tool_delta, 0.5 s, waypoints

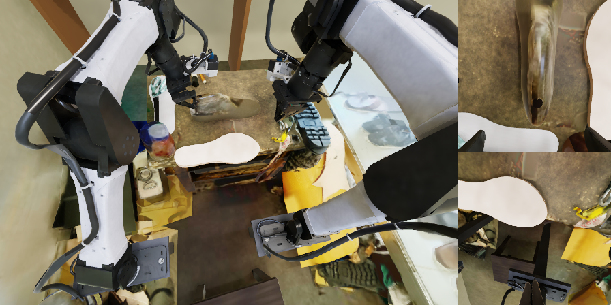R 161 360 272, -17 98 -9, 93 19 32, 0. L -83 426 393, 32 95 8, 25 -1 -97, 92. Camera 557, 8 91 42, 100 -9 0

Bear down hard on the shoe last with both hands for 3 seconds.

R500500499500500500500 L513503541500489500493
